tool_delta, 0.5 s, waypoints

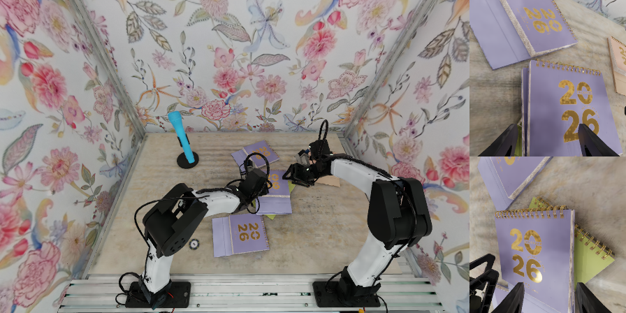R 236 716 463, -50 83 26, 85 53 -6, 52. L 102 729 452, 35 63 69, 90 -42 -8, 60. Camera 798, 0 77 64, 100 0 0

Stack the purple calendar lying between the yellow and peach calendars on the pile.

R426423505484496511499 L502457447495452558499
